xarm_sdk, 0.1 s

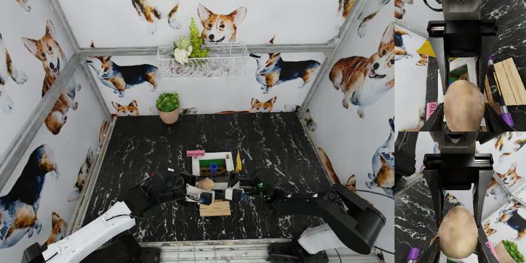R 193 9 210, 9 100 4, 74 -10 67, 44. L 187 42 221, 39 -75 -53, -73 10 -68, 48. Camera -130 61 891, 64 -1 -76, -3 -100 -1
right.set_servo_cartesian([193.1, 8.5, 209.6, 86.4, -47.9, 177.5])
right.set_gripper_position(396)
left.set_servo_cartesian([186.8, 42.5, 220.7, -128.0, -30.8, -130.8])
left.set_gripper_position(436)

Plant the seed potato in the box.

right.set_servo_cartesian([192.1, 1.5, 209.4, 86.2, -48.3, 177.7])
right.set_gripper_position(553)
left.set_servo_cartesian([186.7, 42.4, 221.7, -127.9, -30.7, -130.9])
left.set_gripper_position(35)
